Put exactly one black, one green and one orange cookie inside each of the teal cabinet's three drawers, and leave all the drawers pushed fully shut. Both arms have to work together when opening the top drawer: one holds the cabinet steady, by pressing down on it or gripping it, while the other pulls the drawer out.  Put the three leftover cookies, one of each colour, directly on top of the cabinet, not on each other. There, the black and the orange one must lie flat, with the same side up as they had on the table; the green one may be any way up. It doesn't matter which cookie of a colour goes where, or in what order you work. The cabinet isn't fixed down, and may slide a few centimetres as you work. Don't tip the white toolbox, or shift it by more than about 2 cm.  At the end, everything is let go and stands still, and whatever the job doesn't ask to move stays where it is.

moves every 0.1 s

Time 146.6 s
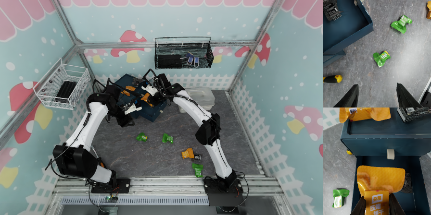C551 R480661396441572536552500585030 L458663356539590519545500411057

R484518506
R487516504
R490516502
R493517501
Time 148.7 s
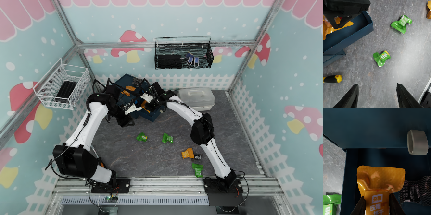C551 R475680396446577533553501585030 L458663356539590519545500411057

R496524501499500497490
R496522501
R497515501
R498507500
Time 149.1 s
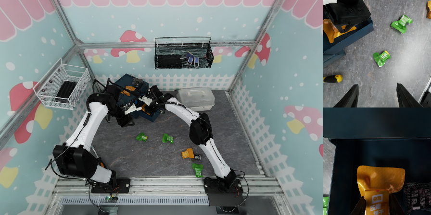C551 R474686396448579532553500585030 L458663356539590519545500411057

R498502501
R498502500
R499502500500499500515
R499502499500499500515
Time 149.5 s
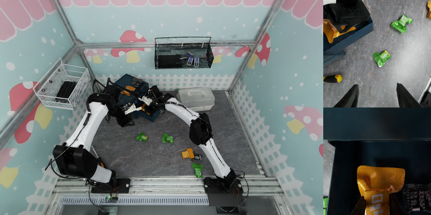C551 R474686397448579533553500585036 L458663356539590519545500411057

R499502499500499499514
R500502499
R500502499
hold
